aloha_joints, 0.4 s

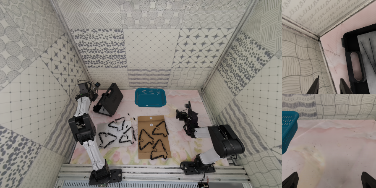R joints 3 89 22 46 8 3, 389 -306 93, 92 -9 -37, -10 -100 0, 93. L joints 15 122 108 -27 7 50, 578 440 173, 74 6 -67, -39 -77 -50, 31. Camera -94 78 915, 65 -5 -76, -8 -100 -1
[0.261, 2.137, 1.879, -0.468, 0.130, 0.876, 0.33, 0.060, 1.550, 0.382, 0.799, 0.140, 0.057, 1.00]

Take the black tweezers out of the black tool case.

[0.271, 2.244, 1.879, -0.664, 0.308, 0.581, 0.34, 0.060, 1.550, 0.382, 0.799, 0.140, 0.057, 1.00]
